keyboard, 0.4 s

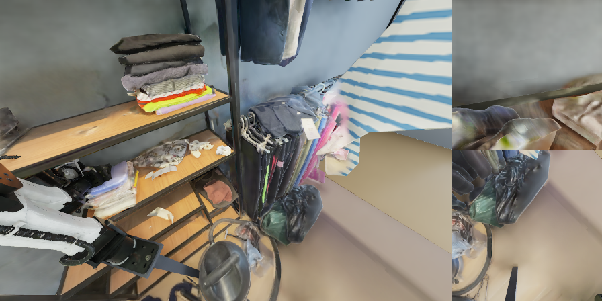R 517 169 170, 10 88 46, 98 -1 -21, 94. L -582 359 340, -28 25 92, 95 -6 31, 83. Camera 768, -7 67 74, 99 11 0

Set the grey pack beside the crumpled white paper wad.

L> d1 w1
